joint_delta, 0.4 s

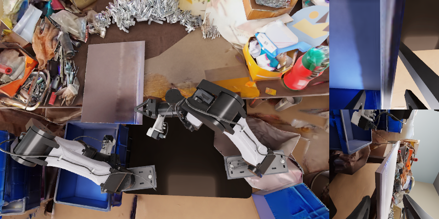R joints 45 130 43 69 -34 -104, 257 162 19, 17 95 -26, 0 27 96, 51. L joints 52 129 23 7 0 61, 75 344 -157, -11 -13 -99, -14 -98 14, 56. Camera 10 -3 873, 27 8 -96, -11 -99 -11

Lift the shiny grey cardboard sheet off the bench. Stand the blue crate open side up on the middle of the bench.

R520517513485524520495 L508553512548500513496
